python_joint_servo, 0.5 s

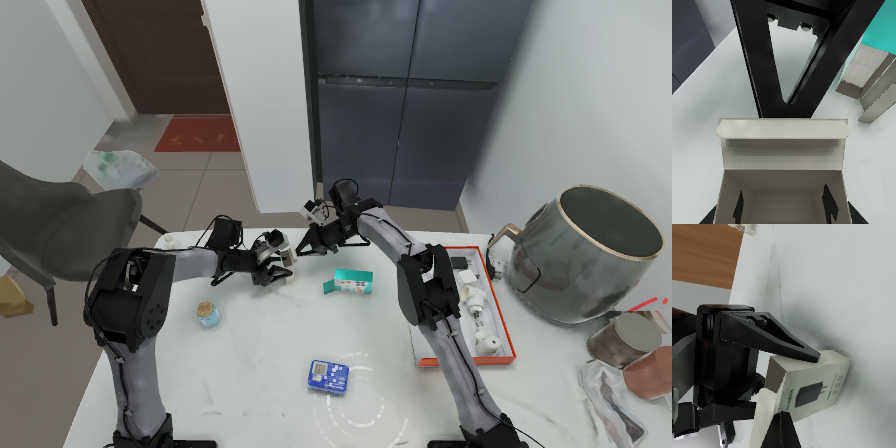R joints 27 150 133 -48 -55 13, 452 71 91, -14 85 -51, 36 -44 -82, 0. L joints -10 120 69 -1 47 43, 438 110 49, 27 -79 -55, -94 -33 1, 53. Camera -85 -34 846, 64 1 -77, 0 -100 -1
right.servo_j([0.469, 2.620, 2.328, -0.835, -0.957, 0.225])
right.gripper.move(0.000)
left.servo_j([-0.174, 2.096, 1.205, -0.014, 0.820, 0.746])
left.gripper.move(0.053)

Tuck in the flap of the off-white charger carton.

right.servo_j([0.520, 2.626, 2.305, -0.768, -0.920, 0.292])
left.servo_j([-0.174, 2.096, 1.204, -0.012, 0.820, 0.746])
left.gripper.move(0.050)
